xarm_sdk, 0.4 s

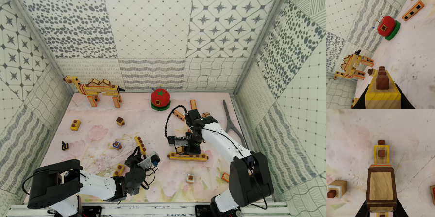R 256 -183 96, 1 24 -97, 100 -6 0, 31. L 249 42 116, 99 -7 -15, -16 -53 -83, 31. Camera -107 -68 869, 63 0 -77, -1 -100 0
right.set_servo_cartesian([255.7, -183.1, 96.2, -179.8, -14.0, 86.3])
right.set_gripper_position(285)
left.set_servo_cartesian([249.0, 42.2, 115.9, -100.2, -32.1, -88.7])
left.set_gripper_position(289)

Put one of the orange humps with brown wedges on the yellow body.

right.set_servo_cartesian([256.6, -184.4, 88.9, -179.8, -14.4, 86.4])
right.set_gripper_position(0)
left.set_servo_cartesian([248.9, 42.2, 115.7, -100.2, -32.2, -88.7])
left.set_gripper_position(0)
